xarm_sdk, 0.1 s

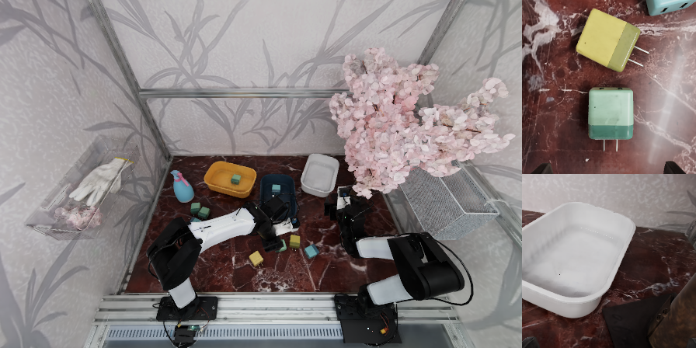R 378 -278 118, 95 -11 -28, -6 -98 20, 93. L 217 0 85, 8 -32 -94, -97 -25 0, 68. Camera -113 56 879, 64 0 -77, 0 -100 0
right.set_servo_cartesian([377.5, -278.4, 118.0, 144.9, -69.8, 30.1])
right.set_gripper_position(850)
left.set_servo_cartesian([217.2, 0.0, 85.4, 179.9, -19.1, -75.7])
left.set_gripper_position(628)

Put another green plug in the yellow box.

right.set_servo_cartesian([377.6, -278.4, 118.1, 144.9, -69.8, 30.1])
left.set_servo_cartesian([225.0, -25.3, 44.6, 181.2, -21.0, -76.8])
left.set_gripper_position(630)
